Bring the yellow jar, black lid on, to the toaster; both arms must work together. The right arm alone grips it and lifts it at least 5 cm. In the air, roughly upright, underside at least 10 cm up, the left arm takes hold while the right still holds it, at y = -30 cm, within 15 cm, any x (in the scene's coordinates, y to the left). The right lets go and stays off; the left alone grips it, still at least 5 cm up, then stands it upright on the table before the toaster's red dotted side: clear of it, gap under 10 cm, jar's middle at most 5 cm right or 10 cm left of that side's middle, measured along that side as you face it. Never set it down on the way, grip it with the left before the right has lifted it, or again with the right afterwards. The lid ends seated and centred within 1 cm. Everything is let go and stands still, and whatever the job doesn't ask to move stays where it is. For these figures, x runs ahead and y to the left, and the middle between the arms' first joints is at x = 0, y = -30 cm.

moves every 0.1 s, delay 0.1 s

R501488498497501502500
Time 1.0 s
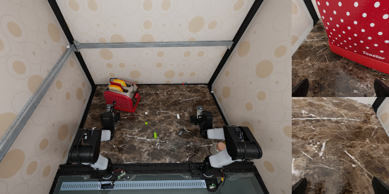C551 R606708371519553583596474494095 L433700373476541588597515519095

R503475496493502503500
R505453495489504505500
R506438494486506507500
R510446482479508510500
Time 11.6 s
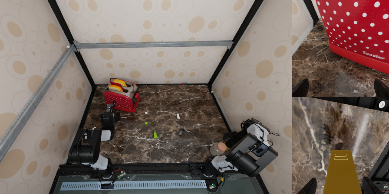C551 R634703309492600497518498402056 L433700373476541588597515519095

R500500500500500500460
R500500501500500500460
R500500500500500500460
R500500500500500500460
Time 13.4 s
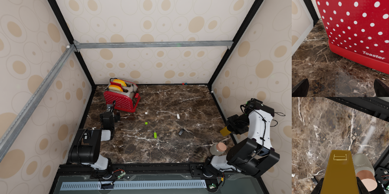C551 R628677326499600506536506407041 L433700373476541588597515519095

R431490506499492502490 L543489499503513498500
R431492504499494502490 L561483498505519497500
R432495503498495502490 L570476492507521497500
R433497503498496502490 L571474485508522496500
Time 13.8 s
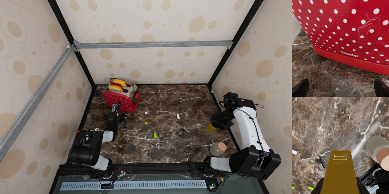C551 R605674331495600505551506414041 L446698373489540591599515506095

R433498505499496501490 L565477473507520496500
R434497507499496501490 L561479464506519495500
R434496510499496501490 L557479458505518495500
R434494514501496501490 L554480455505517496500
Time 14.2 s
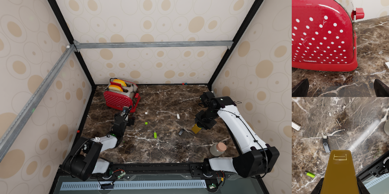C551 R585675330494600501560504420041 L467692367510534594598513485095

R433493515502495502490 L551482455504515496500
R432494515502495502490 L549485454503513497500
R432494515502494502490 L547486455503513497500
R431495514502494502490 L545486456503512498500
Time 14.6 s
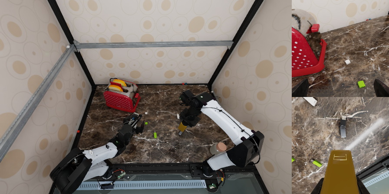C551 R560674334493600498569503428041 L490685350536526590591510460095

R438495512502494502490 L544486457503511498500
R444495511501495502490 L545485457504511497500
R458495509501496502490 L549481464504511496500
R467495506501497501490 L554477472505511495500
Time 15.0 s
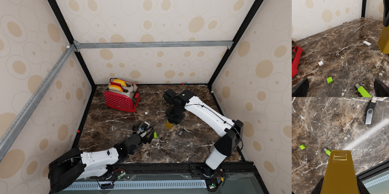C551 R540674338491600499575505434041 L507683333553525581582512443095

R479496502 L550477495505506493500
R485496500500498500490 L543480511504503492500
R492497500 L532483522504500493500
R496497499 L527484525504500493500
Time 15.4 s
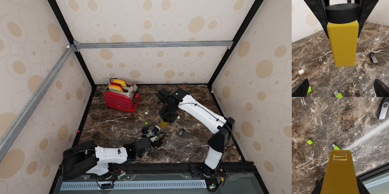C551 R533674339490599499576507435041 L522683330559524577576513437095

R497498499 L523483522504501493500
R497498499 L521484519503502493500
R497498499 L517484514503502494500
R497498500 L515484510503502494500
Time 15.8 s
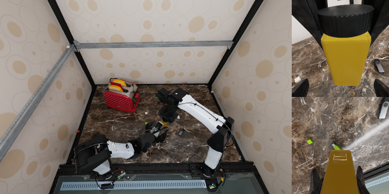C551 R533674339490600498576507435041 L527684337558523578578512438095

R497498500 L512485506503502495500
R497497500 L509486504503502496500
R497498499 L507486503503501496500
R497498500 L506486503502501496500
